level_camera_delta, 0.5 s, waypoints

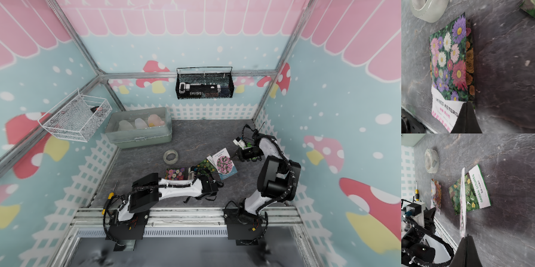R 189 665 337, -74 67 7, 67 72 16, 0. L -102 751 205, -52 76 40, 82 57 -2, 0. Camera 797, 0 78 62, 100 0 0

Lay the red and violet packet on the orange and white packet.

R500500500500500500499 L492506503499500507500
